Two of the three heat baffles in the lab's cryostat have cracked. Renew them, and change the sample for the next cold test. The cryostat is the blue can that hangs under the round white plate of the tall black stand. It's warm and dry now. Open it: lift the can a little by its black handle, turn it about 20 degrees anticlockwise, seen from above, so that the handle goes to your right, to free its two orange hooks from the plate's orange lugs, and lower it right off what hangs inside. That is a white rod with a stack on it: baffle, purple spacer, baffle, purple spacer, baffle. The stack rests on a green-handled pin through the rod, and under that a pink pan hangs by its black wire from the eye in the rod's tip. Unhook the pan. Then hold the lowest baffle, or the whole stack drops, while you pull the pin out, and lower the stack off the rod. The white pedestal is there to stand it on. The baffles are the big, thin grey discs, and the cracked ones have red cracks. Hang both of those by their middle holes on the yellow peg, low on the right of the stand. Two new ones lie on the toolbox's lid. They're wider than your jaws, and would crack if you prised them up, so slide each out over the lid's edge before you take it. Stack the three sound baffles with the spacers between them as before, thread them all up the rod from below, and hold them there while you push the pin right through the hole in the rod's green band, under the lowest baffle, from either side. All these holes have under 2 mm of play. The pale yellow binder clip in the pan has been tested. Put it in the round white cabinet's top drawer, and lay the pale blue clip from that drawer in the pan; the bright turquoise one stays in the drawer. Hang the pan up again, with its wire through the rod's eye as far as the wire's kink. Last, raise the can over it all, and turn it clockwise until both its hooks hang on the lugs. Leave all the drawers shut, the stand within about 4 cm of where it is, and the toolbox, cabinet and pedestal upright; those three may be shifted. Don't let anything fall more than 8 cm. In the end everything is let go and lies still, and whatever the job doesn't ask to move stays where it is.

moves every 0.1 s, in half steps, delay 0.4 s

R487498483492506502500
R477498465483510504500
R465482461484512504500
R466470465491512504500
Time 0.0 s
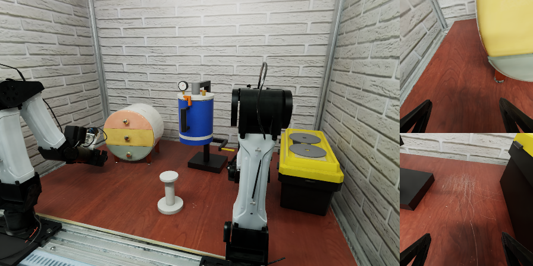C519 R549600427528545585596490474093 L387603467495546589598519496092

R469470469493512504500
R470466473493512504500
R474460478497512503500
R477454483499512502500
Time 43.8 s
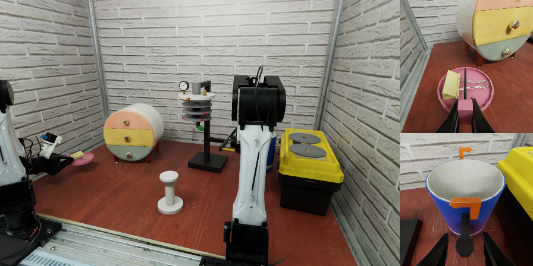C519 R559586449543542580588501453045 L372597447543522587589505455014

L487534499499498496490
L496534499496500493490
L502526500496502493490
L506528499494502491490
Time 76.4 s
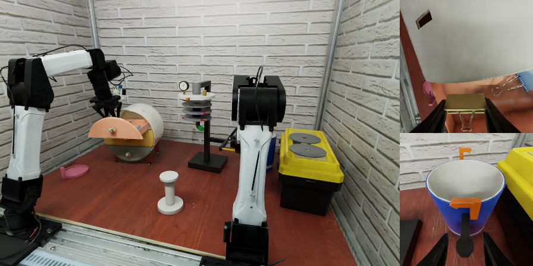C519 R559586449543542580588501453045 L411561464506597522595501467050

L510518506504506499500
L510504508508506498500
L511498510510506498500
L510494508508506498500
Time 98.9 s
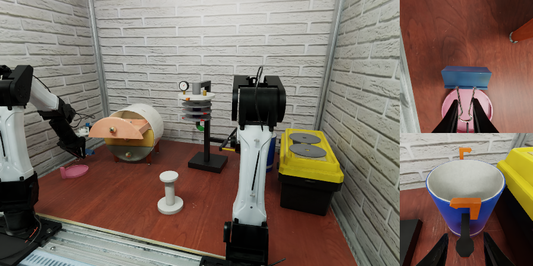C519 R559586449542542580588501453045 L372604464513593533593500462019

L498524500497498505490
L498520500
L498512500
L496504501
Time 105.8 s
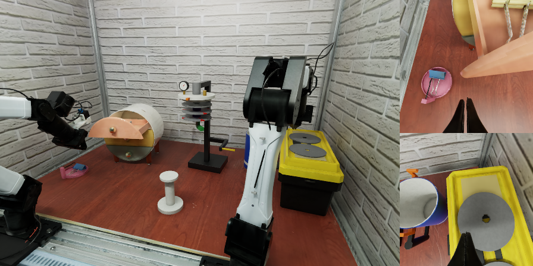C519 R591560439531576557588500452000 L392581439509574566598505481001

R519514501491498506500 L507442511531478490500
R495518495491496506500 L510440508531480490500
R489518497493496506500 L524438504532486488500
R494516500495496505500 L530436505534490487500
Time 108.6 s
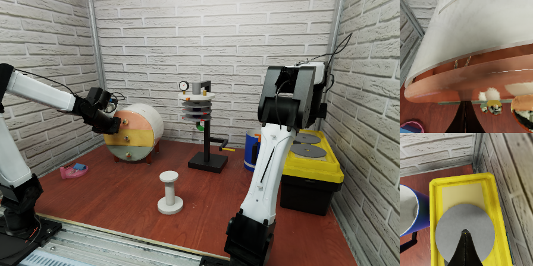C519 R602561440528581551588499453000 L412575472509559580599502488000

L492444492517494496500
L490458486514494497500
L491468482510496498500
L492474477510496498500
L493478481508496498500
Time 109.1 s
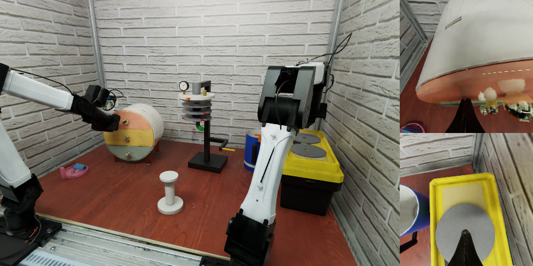C519 R602561440528581551588499453000 L411572472509556583599501489000

L494480485506496499500
L494478491506496499500
L494480493506496499500
L494480493506496499500
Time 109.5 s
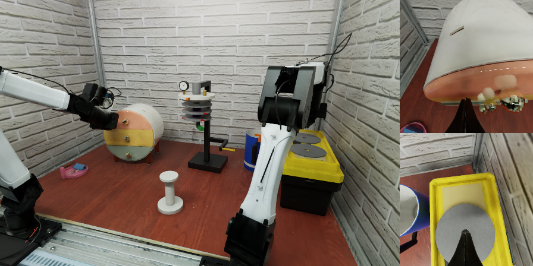C519 R602561440528581551588499453000 L411569471509554584599500489000

L494478493506496499500
L494482493506496499500
L495490495
L495500497
L498506499
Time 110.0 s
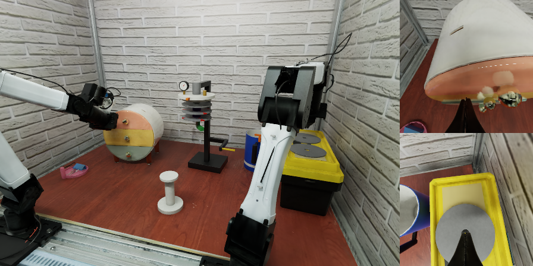C519 R602561440528581551588499453000 L411569470510553584599500489000

L500504500
hold
hold
hold
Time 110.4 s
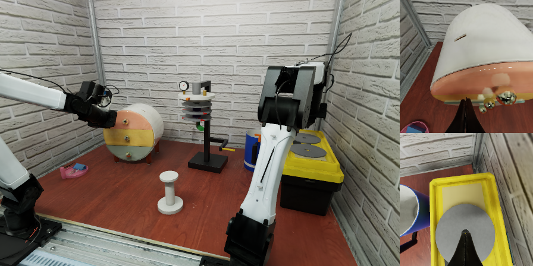C519 R602561440528581551588499453000 L410566469509550586599500490000

R505512505504500499500
R511522510507500496500
R507540504
R501546496500500500500
R498528492
R499506494
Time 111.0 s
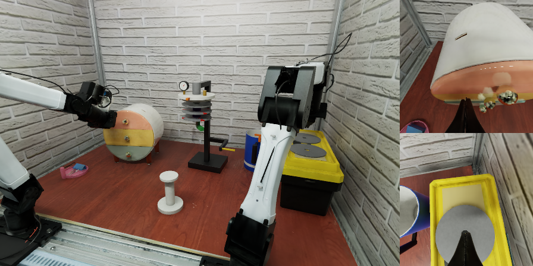C519 R603561441529580552588499453000 L410567469508551586600500490000

R498506490504500499500
R492512484
R489512482
R489512480495500505500
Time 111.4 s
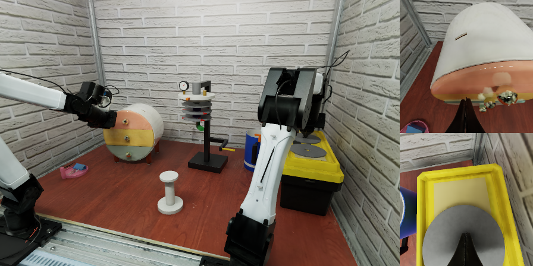C519 R603570442528582551588499453000 L410567469508551586600500490000

R485512481495502505500
R480512485495502505500
R474512486495502505500
R466512488493502506500
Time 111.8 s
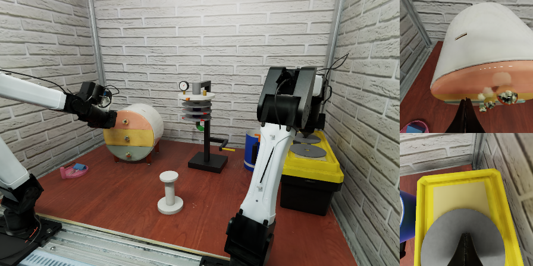C519 R604570443530579554588499453000 L410567469508551586600500490000

R456512491493504506500
R449512493493504506500
R444512490493504506500
R444512490494504508500
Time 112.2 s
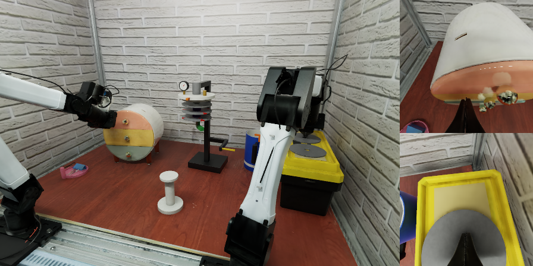C519 R603570443530578554588499453000 L410567469508551586600500490000

R446512489492502508500
R446514489491500506500
R459514484491500506500
R471512476491502506500
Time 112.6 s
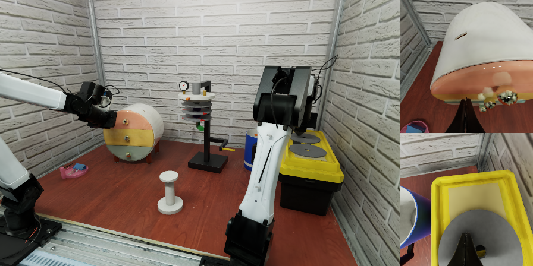C519 R598570446530578555588499453000 L410567469508551586600500490000

R477498465488504509500
R476484456484504510500
R478464454484504510500
R483448459489502507500
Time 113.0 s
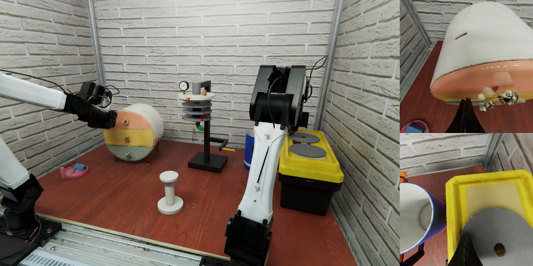C519 R592570449529578555589499454000 L410567469508551586600500490000

R490452453493502504500
R493470440493504504500
R492486413487504507500
R494484394489504507500
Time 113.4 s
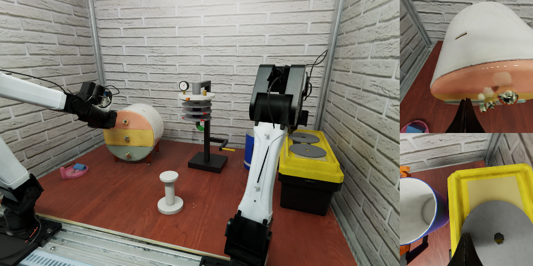C519 R590567446527581552589500454000 L410567469508551586600500490000

R492484388489504507500
R489488391489502507500
R486492405489502507500
R486498413489500507500
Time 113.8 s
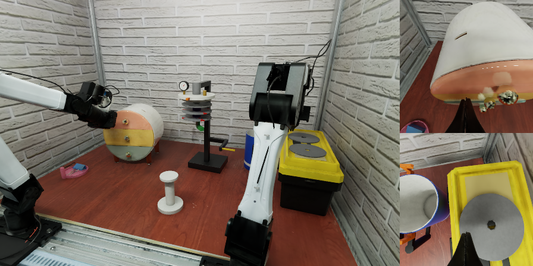C519 R590564441526583549588500453000 L410567469508551586600500490000

R486500421489500507500
R485500432491500506500
R485498442493500506500
R485496448495500505500
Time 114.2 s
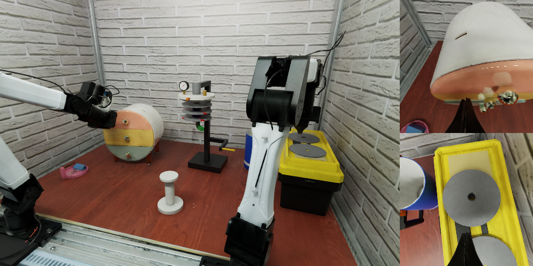C519 R591562427527585545587499450000 L410567469508551586600500490000

R486496454
R487496456497502505500
R487496456
R485496458497502503500
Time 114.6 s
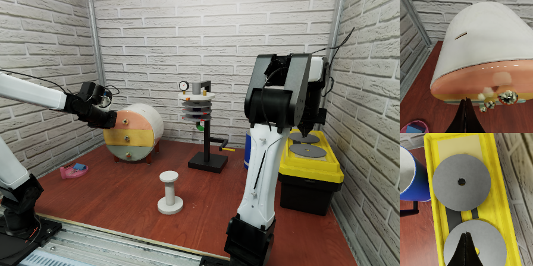C519 R591562420526587542586499449000 L410567469508551586600500490000

R485496458
R485494465
R486496469
R487498472
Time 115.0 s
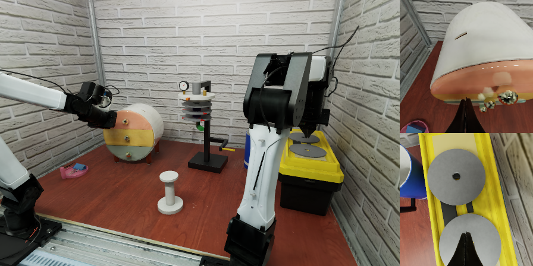C519 R592562417526587541585499448000 L410567469508551586600500490000

R485498473
R485498473
R485498473
R486496479
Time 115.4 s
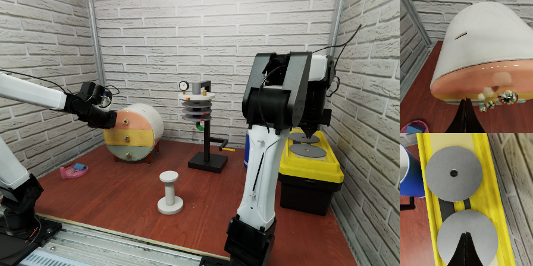C519 R592561415527587541585499447000 L410567469508551586600500490000

R491498488
R495502495
R498506499
R500504500
hold
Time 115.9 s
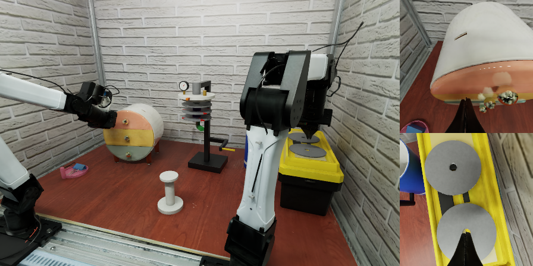C519 R591561412526588540585499447000 L410567469508551586600500490000

hold
hold
hold
hold
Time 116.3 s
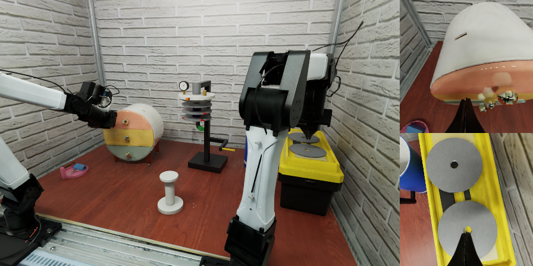C519 R590561411525588540585499448000 L410567469508551586600500490000

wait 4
R511498526504500499500
R521496550509500496500
R532494578513496495500
R541490597516496492500
R535484596516494492500
R530484592516494492500
R525484582515496492500
R523486575513496495500
R519490567511496495500
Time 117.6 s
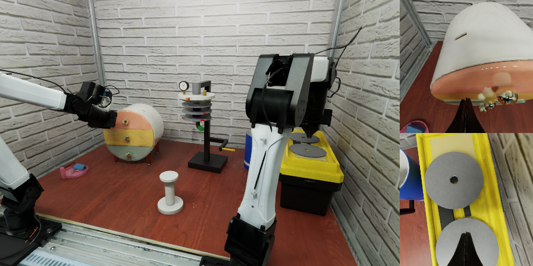C519 R595562420526587542586499449000 L410567469508551586600500490000

R515492552510498498500
R511492545507498496500
R510490541507498496500
R510490541507498496500
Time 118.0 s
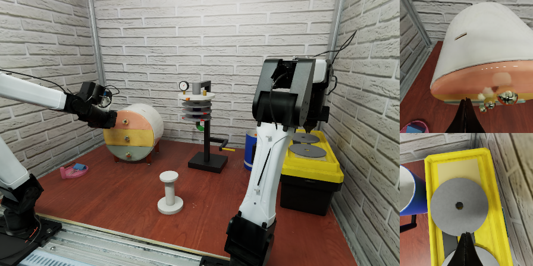C519 R598561430527584547587499451000 L410567469508551586600500490000

R510492539508498498500
R507496537506498499500
R507496537506498499500
R505496536506498499500
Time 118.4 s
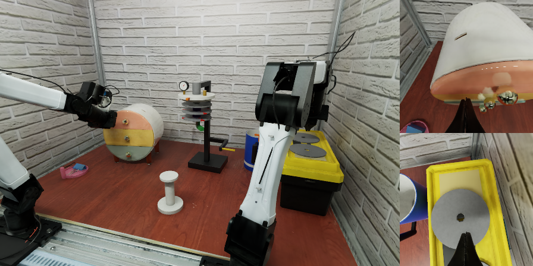C519 R600561434527583549588499452000 L410567469508551586600500490000

R501496529
R500496523
R499496521
R501496518
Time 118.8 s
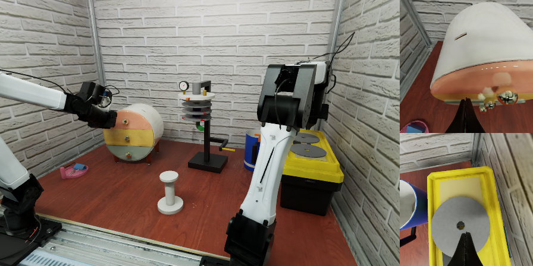C519 R602561438527582550588499453000 L410567469508551586600500490000

R499498519
R499498519
R500500516
R501498510
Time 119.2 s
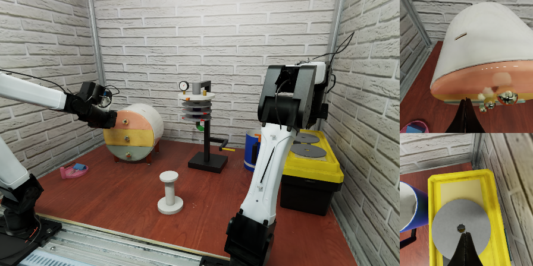C519 R602561438527582551588499453000 L410567469508551586600500490000

R501498506
R503496503
R503496503
hold
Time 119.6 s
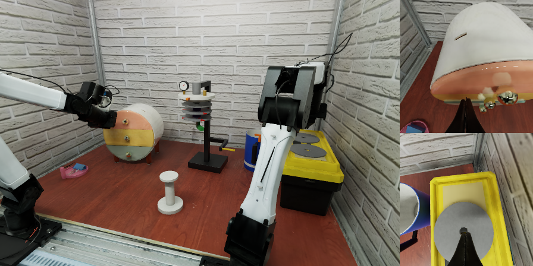C519 R602561440527582551589500454000 L410567469508551586600500490000

hold
hold
hold
R503512505503500497500
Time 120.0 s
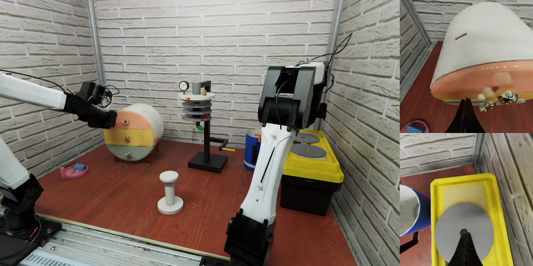C519 R602560441527581552588500453000 L410567469508551586600500490000

R507522511507500494500
R503540505503500497500
R497544497
R497522495501502498500
R494510493
R491504490501500498500
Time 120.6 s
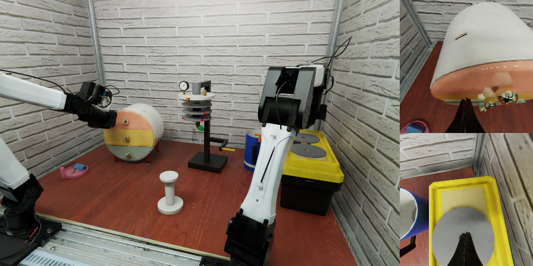C519 R603564442528580553588500453000 L410567469508551586600500490000

R489514482498500500500
R489512482
R487512481495500503500
R483512482493502504500
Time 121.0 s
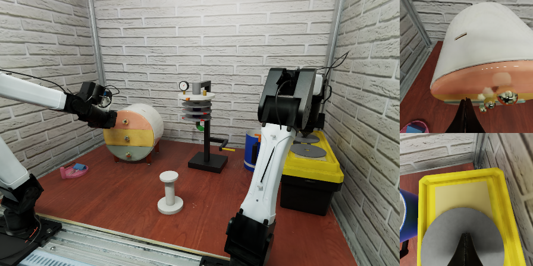C519 R603570443528580553588500453000 L410567469508551586600500490000

R480512485493502504500
R474512486493502504500
R470512487492502502500
R464512489492504502500
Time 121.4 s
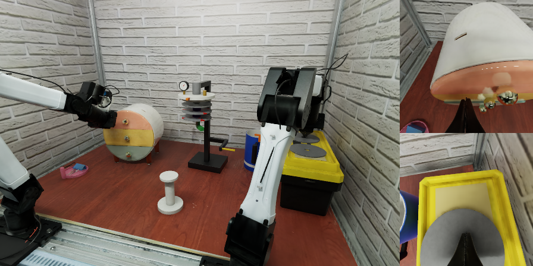C519 R603570444529579554588500453000 L410567469508551586600500490000

R456512489492504502500
R449512488493504504500
R449512486491504504500
R449512486491502504500
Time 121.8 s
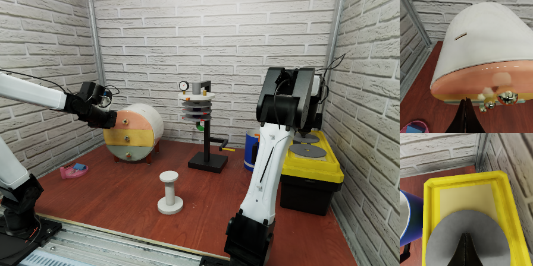C519 R602570445529578555588500453000 L410567469508551586600500490000

R451514486491500504500
R462514479490500502500
R473512476490502502500
R480498464485504506500
